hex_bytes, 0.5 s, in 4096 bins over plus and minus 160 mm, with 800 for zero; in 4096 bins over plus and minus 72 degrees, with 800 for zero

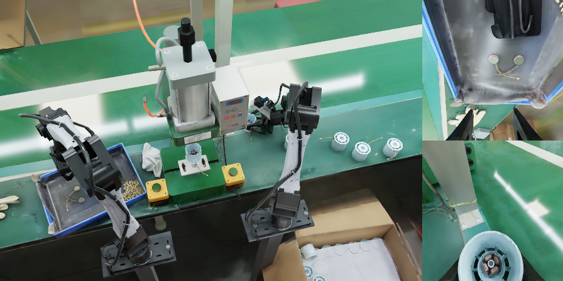R 148 1187 929, -89 43 17, 19 1 98, 52. L -470 1094 648, -20 97 -14, 53 -1 -85, 42. Camera 1215, 0 82 58, 100 0 0

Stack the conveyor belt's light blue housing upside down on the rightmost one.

93A794717806722811E208008008008008008008B6
